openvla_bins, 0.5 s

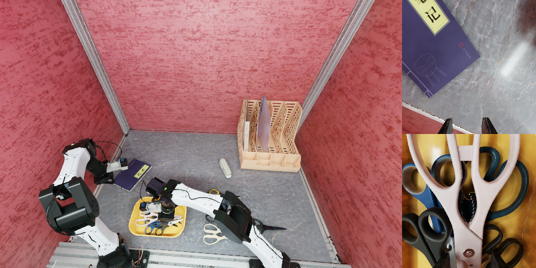R -167 378 782, -26 73 64, -6 -67 74, 37. L -427 219 806, 16 64 75, 45 63 -63, 29. Camera 862, 0 -69 -72

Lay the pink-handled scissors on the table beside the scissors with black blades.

127 132 132 128 128 128 101 128 128 128 128 128 128 82
